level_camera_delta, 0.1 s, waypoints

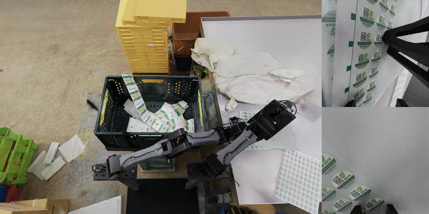R 543 986 392, -1 100 0, 66 1 -75, 29. L 479 973 338, 84 53 11, 53 -85 7, 45. Camera 1008, -1 88 48, 100 1 0

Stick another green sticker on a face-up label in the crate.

R509482506503500496499 L497511499499501504501
